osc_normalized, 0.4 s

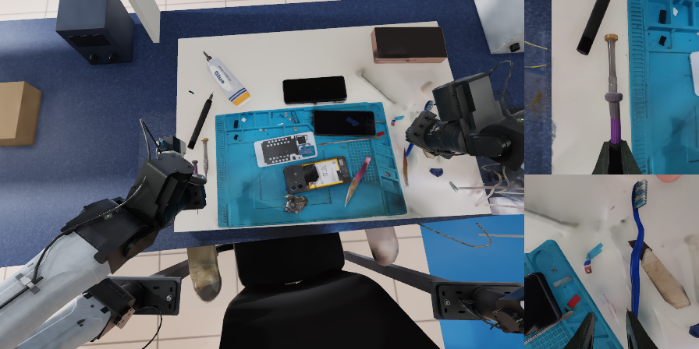R 387 -268 59, 41 -9 -91, -45 -89 -12, 30. L 260 260 67, 47 -12 -88, 7 -98 18, 11. Camera 160 100 608, 22 1 -98, 1 -100 -1

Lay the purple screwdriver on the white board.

[-0.002, 0.000, 0.000, -0.002, -0.003, -0.008, 0.35, -0.046, 0.095, -0.046, 0.049, -0.001, -0.003, 1.00]
